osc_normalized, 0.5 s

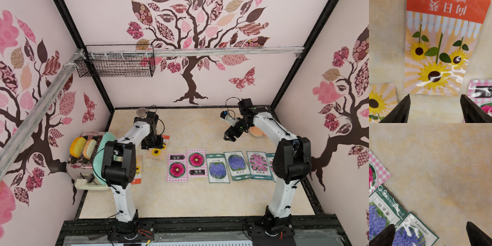R 436 -190 121, 25 32 -92, 76 -65 -2, 93. L 387 233 62, 10 -1 -99, -1 -100 1, 67. Camera -119 67 888, 64 -1 -77, -2 -100 -1

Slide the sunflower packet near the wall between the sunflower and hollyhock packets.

[0.000, 0.000, 0.000, 0.000, 0.000, 0.000, -1.00, 0.020, -0.005, 0.016, 0.003, -0.021, -0.005, -0.41]
